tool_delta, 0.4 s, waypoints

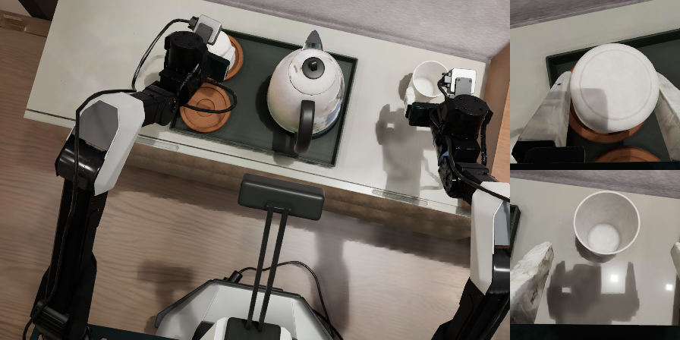R 352 1182 336, 7 64 77, 100 0 -9, 100. L -79 1228 450, 33 65 69, 91 -1 -42, 62. Camera 1596, 0 99 16, 100 0 0

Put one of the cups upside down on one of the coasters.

R490498534500499500501 L498497503500501500460
